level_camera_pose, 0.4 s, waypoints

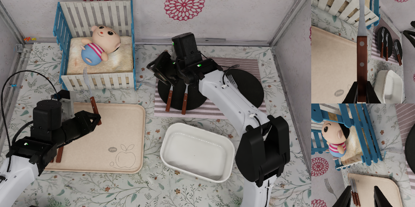R 12 678 476, -60 66 45, 64 73 -23, 36. L -173 707 304, 50 62 60, 73 -68 8, 14. Camera 858, 2 89 45, 100 -3 0
R503670369440566545564573477036 L457677326550562560573432508014

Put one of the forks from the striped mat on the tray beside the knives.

R511678368472588539588539474037 L442683318526583549593465509000
